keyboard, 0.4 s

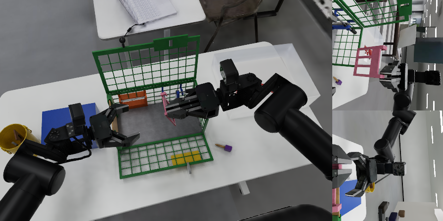R 15 582 309, -96 12 -24, -24 4 97, 8. L -91 648 311, 91 14 39, 40 -4 -92, 90. Camera 863, 0 88 47, 100 0 0

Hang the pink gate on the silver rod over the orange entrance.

R> a7 f1 s2 i1 q1 j1 x8 L> d40 r2 w11 i3 e9 l2
